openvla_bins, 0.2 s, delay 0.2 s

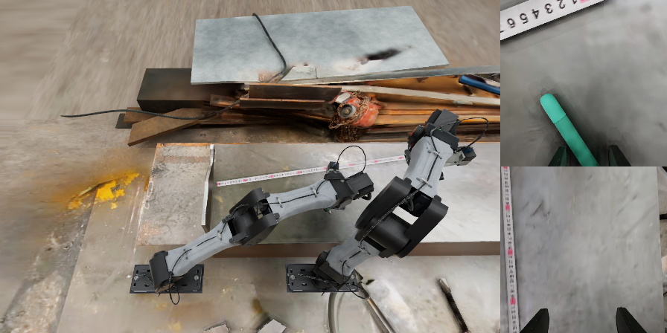R 515 23 789, 53 39 76, 4 88 -48, 53. L 256 106 921, 7 10 99, 98 16 -9, 33. Camera 871, 1 -49 -87

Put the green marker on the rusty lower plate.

128 128 128 128 128 128 149 130 123 120 130 131 127 0
